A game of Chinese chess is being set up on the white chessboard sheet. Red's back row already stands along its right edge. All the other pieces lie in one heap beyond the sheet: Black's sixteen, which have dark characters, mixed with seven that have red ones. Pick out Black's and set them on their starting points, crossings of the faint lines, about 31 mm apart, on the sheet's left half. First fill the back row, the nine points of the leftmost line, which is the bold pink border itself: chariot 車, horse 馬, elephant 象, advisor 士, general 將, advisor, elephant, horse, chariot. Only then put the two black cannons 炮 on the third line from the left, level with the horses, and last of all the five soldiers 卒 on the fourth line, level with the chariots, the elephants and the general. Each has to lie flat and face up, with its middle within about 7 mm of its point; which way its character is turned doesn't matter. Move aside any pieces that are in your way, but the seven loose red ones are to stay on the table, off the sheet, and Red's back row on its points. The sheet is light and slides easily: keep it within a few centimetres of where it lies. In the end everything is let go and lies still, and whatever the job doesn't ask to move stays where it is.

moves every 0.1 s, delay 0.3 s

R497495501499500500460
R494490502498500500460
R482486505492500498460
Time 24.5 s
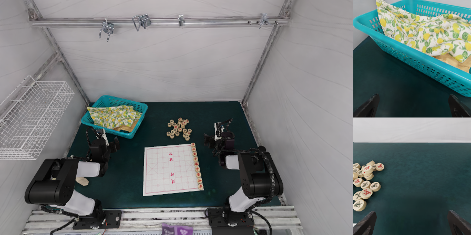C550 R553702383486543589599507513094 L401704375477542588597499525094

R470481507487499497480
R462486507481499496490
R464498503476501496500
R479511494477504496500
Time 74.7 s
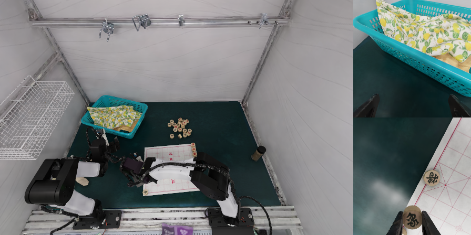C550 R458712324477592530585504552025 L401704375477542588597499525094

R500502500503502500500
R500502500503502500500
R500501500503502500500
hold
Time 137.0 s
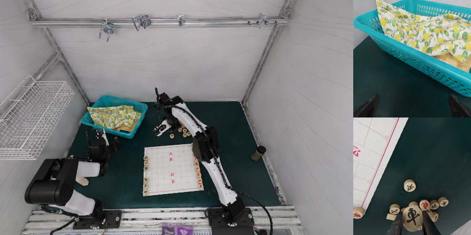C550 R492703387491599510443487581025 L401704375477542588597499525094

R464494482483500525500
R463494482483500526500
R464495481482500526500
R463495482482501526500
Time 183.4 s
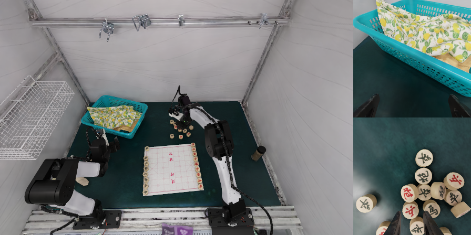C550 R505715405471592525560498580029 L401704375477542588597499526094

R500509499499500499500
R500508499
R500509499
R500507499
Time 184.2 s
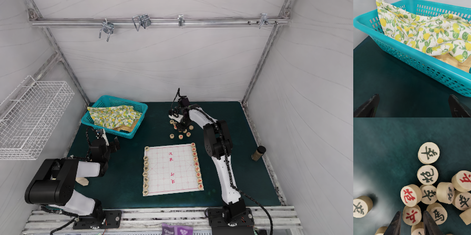C550 R505719404472593523560499580029 L401704375477542588597499526094

R500505499
R500505498
R500503499
hold
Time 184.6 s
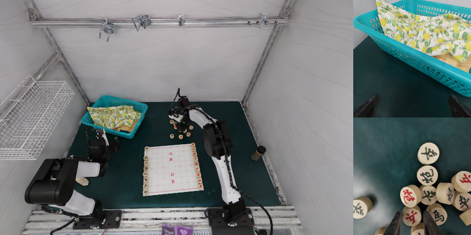C550 R505719404472593523560499580029 L401704375477542588597499526094

hold
hold
hold
hold
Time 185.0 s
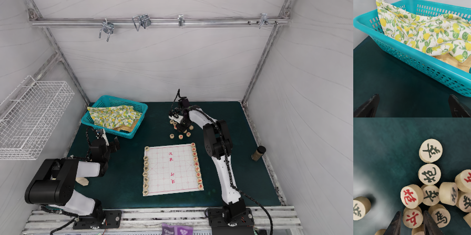C550 R505720404472593523560499580029 L401704375477542588597499526094

R501499500499500500490
R501499500499500500490
R500499500499500500495
R499499500499500500495
R500499500499500500495
R500489502502500500505
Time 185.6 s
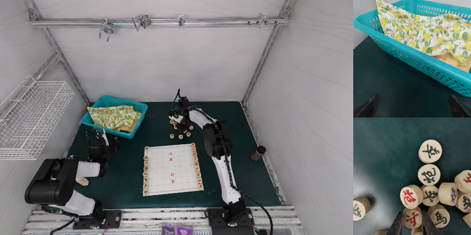C550 R505720404472593523560499580025 L401704375477542588597499526094

R500479503504500501500
R499464505507500503500
R499448507510500504500
R501443507511500504500
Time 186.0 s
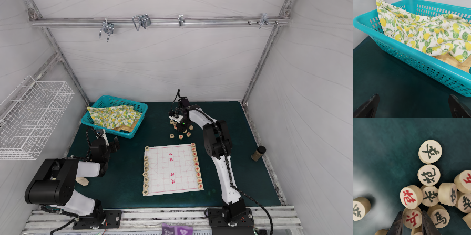C550 R505720404472593522560499580025 L401704375477542588597499526094

R504442506510500504500
R519456500507501502500
R533471494504502501500
R543484488502502500500
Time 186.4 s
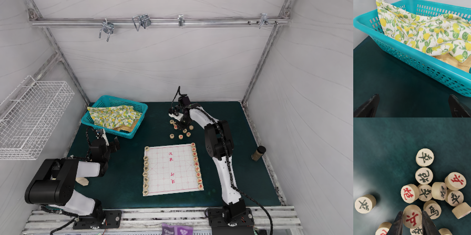C550 R505713405470592526560497580025 L401704375477542588597499526094

R544490487502502501500
R536490491504501502500
R522487496506500503500
R515487499507499503500
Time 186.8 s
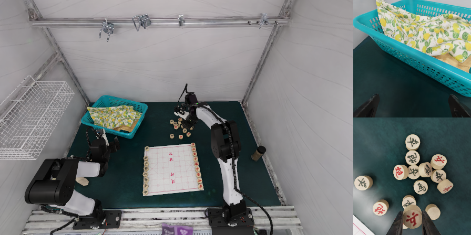C550 R516710402473592527562496578025 L401704375477542588597499526094

R511487500507499503500
R511489500506499503500
R511489501506499503500
R507486502506499503500
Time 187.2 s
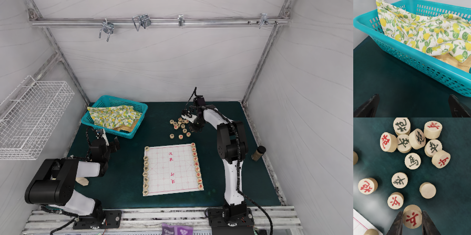C550 R525713398474593526564497577025 L401704375477542588597499526094

R503487502506499503500
R500487502505499503500
R499489502505499503500
R500491502504500503500
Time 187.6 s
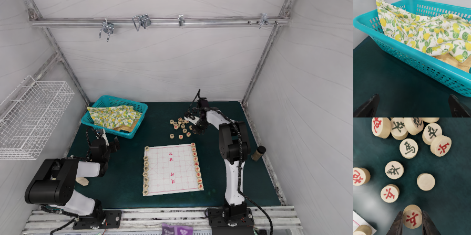C550 R529715397474593525564497577025 L401704375477542588597499526094

R500493501503500503500
R500492502503500503500
R500491502503500503500
R500491502503500503500
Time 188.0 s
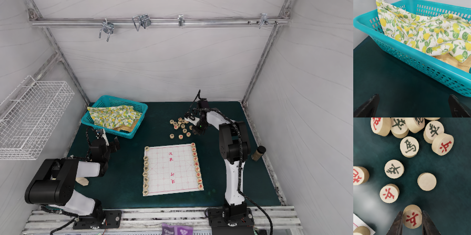C550 R529716397474593525563496577025 L401704375477542588597499526094

R500491501503500503500
R499491501503500502500
R499491501503500502500
R499490502503500502500
R499489503503500502500
R500490503503500502500
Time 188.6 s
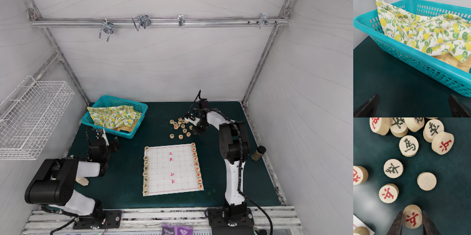C550 R529717397474593525564497577025 L401704375477542588597499526094

R500494501
hold
R499502499
R500502499
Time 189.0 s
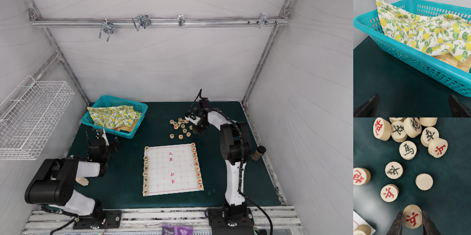C550 R529714398472592529564496577025 L401704375477542588597499526094

R500502500
R500502500
R500502500
R500502500
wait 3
R500506499498500499500
R500511498497500499500
R500516497496500499500
R501520496495500499500
R501522496494500498500
R501520496495500499500
R500515497496500499500
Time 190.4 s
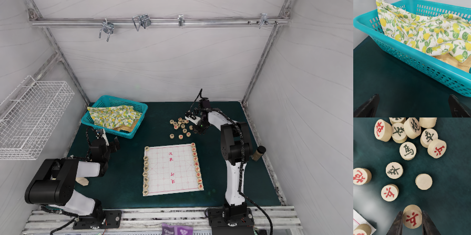C550 R529714397471592528564496577025 L401704375477542588597499526094

R500511498497500499500
R500510498
R500510498497500499500
R500510498497500499500
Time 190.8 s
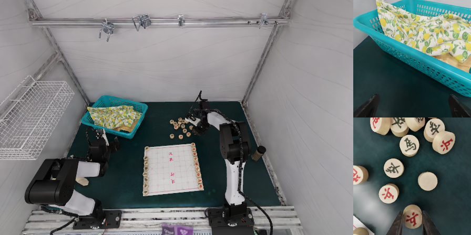C550 R529717397472592526564498577025 L401704375477542588597499526094

R500510498497500499500
R500508498498500499516
R500504499499500499516
R500500500499500499511
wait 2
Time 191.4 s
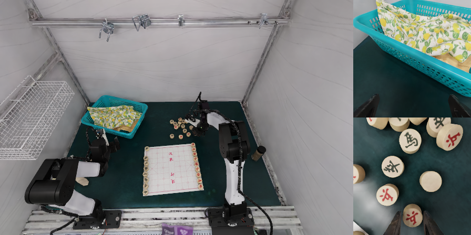C550 R529720396472593524564499577034 L401704375477542588597499526094

R502502498
R501494500502500500500
R501485502504500500500
R500472505507500501500
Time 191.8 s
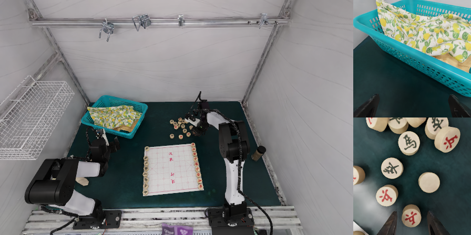C550 R529719397472593524564499577040 L401704375477542588597499526094

R500459507510500501500
R495453510509501501494
R490451513508503501494
R480460520505507501500
R470469522502511500500
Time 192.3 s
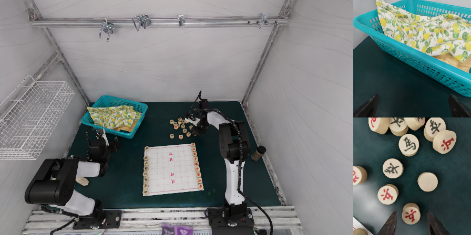C550 R529717397472593526564498577039 L401704375477542588597499526094

R473481517499511500500
R474499515496513500500
R481510511493514499500
R482509513495514499500
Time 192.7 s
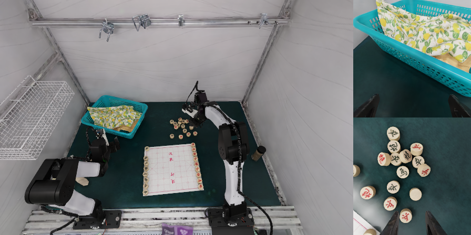C550 R522703405472590534567492574035 L401704375477542588597499526094

R487504510497511500500
R488502507498509500500
R490503507499507500500
R491505508499506500500
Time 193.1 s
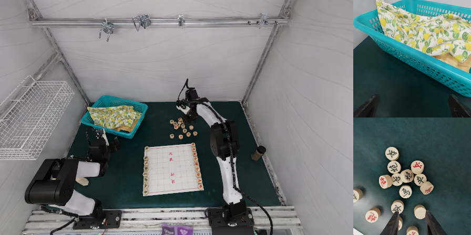C550 R515705410476592533573495568035 L401704375477542588597499526094

R492506505499505500500
R495506503499504500500
R497506502500503500500
R498505502500502500500
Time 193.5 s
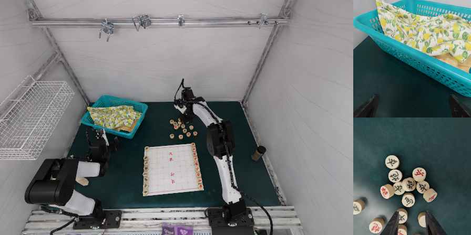C550 R511707412478592532577496564035 L401704375477542588597499526094

R499507502
R498508502500502499500
R498506502
R498504502
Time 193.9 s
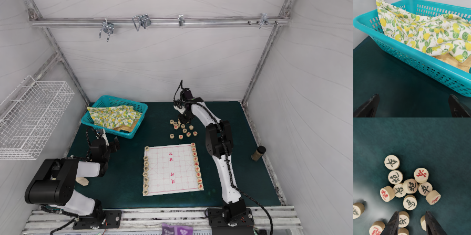C550 R511709412479593531578497563035 L401704375477542588597499526094

R498501503
R498499503
R498499503
R498499503
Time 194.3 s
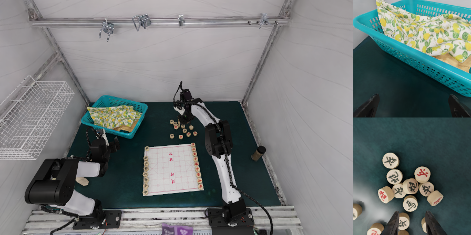C550 R511711412480593530578497563035 L401704375477542588597499526094

R498499503
R499499503
R499499503
hold
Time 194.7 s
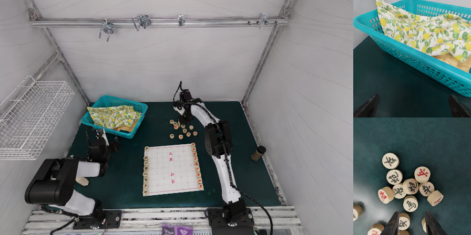C550 R511711412480593530578497562035 L401704375477542588597499526094

hold
hold
hold
hold
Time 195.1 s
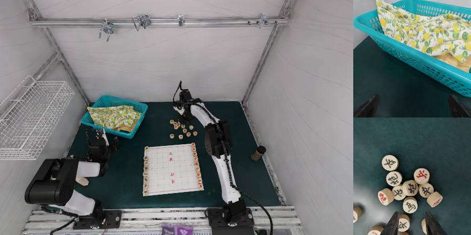C550 R510711412480593531579496562035 L401704375477542588597499526094

R501505500499500500500
R502512499498500500500
R503518498496500499500
R504521497495500499500
R503521496495500499500
R503518495496500499500
R502511495497500500500
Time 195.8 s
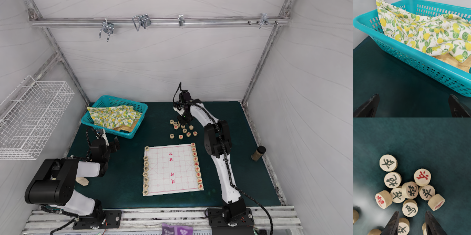C550 R510715412481594529579497562035 L401704375477542588597499526094

R503509496
R503508496
R503508495497500500500
R503507494497500499500
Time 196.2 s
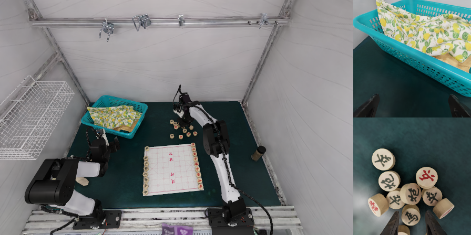C550 R510719412481594527579498562035 L401704375477542588597499526094

R503507494497500499500
R503506495497500500500
R504506495497500500500
R503506495497500500500
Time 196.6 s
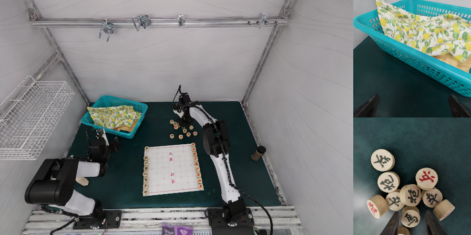C550 R510719412481594527579498562035 L401704375477542588597499526094

R501505494
R501504495497500500485
R501504495497500500485
R502504495498500499492
R502504496498500499495
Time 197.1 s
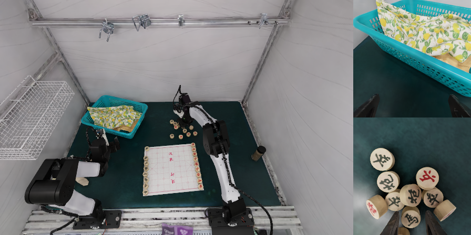C550 R510720412481594527579498562028 L401704375477542588597499526094

R502504496498500499495
R501503496498500499495
R501493498500500500505
R500483500502500501500
R499467503506500502500
R498452505509500503500
R494446503509501503500
R489440504511501504500
R478442497511506504500
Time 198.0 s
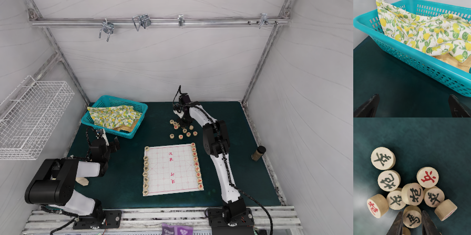C550 R511719411482595525579499562024 L401704375477542588597499526094

R469447489510511504500
R469455489509511504500
R467460488509513504500
R469462490509516504500
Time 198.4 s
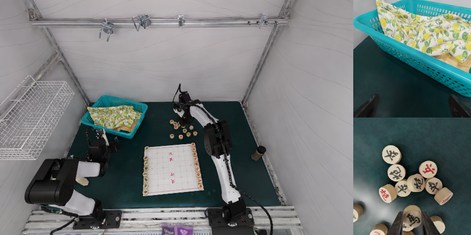C550 R509714408482595526581499559024 L401704375477542588597499526094

R469462488510519504500
R475460497511516505500
R471460495511516505500
R470461494511517506500
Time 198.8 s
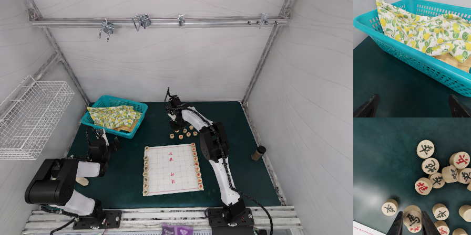C550 R499712398485596525586500551024 L401704375477542588597499526094

R467463489511519506500
R473463492511516505500
R471464491510516506500
R471465491510518506500
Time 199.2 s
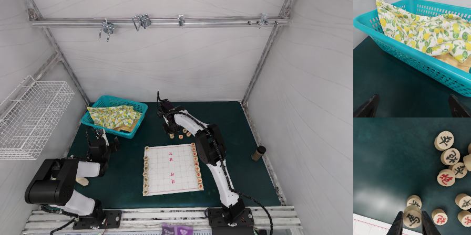C550 R491712391489596526592500539024 L401704375477542588597499526094

R469466487509520506500
R474466492509516505500
R470467491509516506500
R470472490509518506500
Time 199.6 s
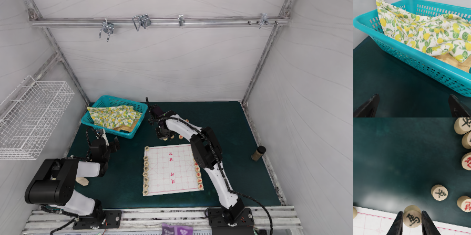C550 R482712383492596527596500527024 L401704375477542588597499526094

R467478486508520505500
R474482490507516504500
R473489488506516503500
R475493487505518503500
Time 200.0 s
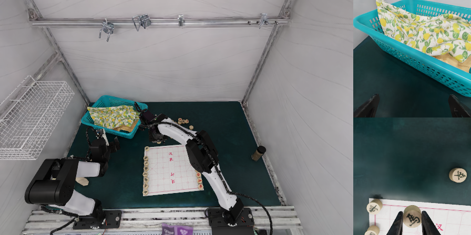C550 R473708376494595529599502514024 L401704375477542588597499526094

R474493488505518503500
R478491492506515503500
R481491492506513503500
R485491496506511503500
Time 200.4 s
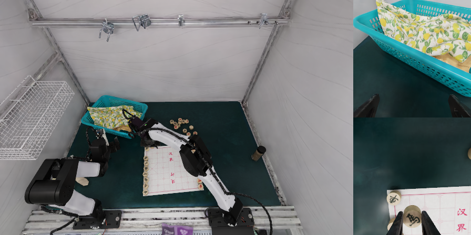C550 R465710369497596529600503501024 L401704375477542588597499526094

R486492499507510503500
R486492500507508502500
R488490502507506502500
R491490505507504502500
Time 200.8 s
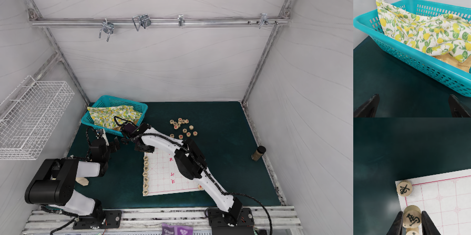C550 R459712363500596529599503489024 L401704375477542588597499526094

R494491507506503502500
R495493508506502501500
R495496508506502501500
R495497507506501500500
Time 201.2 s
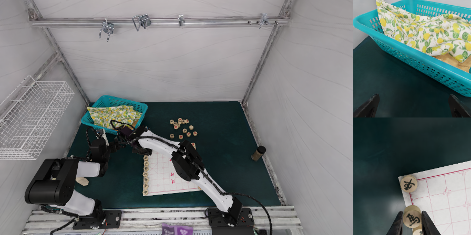C550 R457714361501596529599503486024 L401704375477542588597499526094

R494494508506501501500
R494492508507501501500
R494489508507501502500
R494489508507501502500
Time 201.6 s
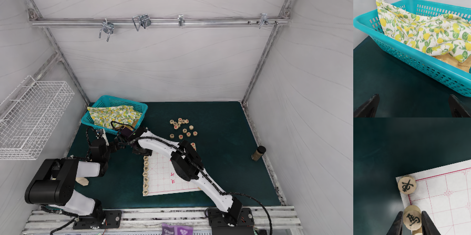C550 R458716361502596528599502484024 L401704375477542588597499526094

R494489508507500501500
R494489507506500501500
R494489507506500502500
R495491506505500502500
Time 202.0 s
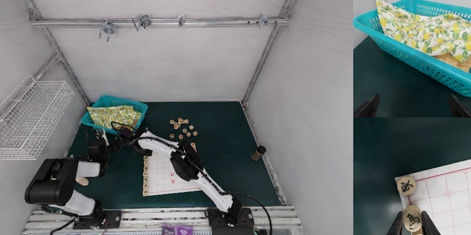C550 R458716361503596528599502484024 L401704375477542588597499526094

R497494505503501502500
R497494504
R498495502
R498495501
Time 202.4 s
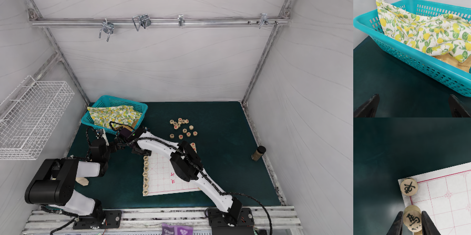C550 R457715362503595532599502484024 L401704375477542588597499526094

R499497501
R499497500
R499497500
R500497500
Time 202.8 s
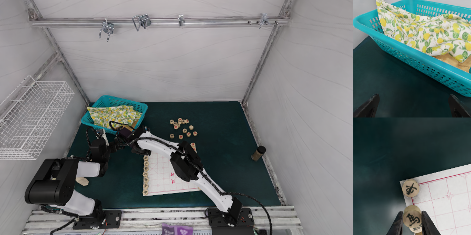C550 R456714362502594533599503484024 L401704375477542588597499526094

R500497500
R499497500
R499497500
R500497500
R500497500
R500498500
R500498500
R501499502
R502501504499500499500
R502503504
R502505504
R506516501497500496500
R508522500496500494500
R508524499496500494500
R508527498496499493500
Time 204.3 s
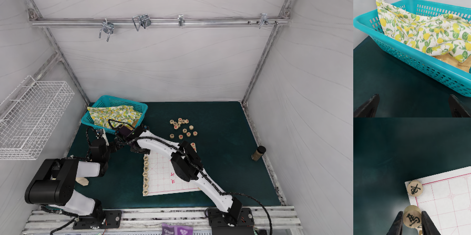C550 R455712363500594534598506484024 L401704375477542588597499526094

R509527497495499493500
R509526497496499493500
R508524498496499494500
R508522498496499495500
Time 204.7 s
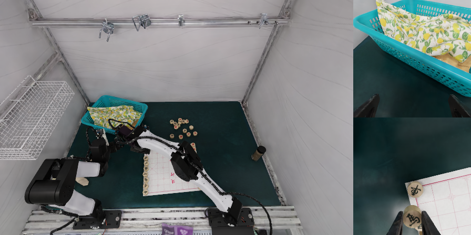C550 R455712364501594534598505483024 L401704375477542588597499526094

R508522498496499495500
R508522498496499495500
R507521498496499495517
R505517497497500496517
R503509497498500497510
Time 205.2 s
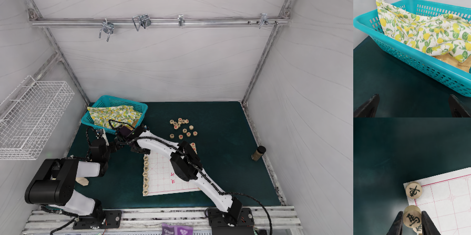C550 R456714364502594533599504483024 L401704375477542588597499526094

R501500498
R500497499
R499496499
R496486501502500503500
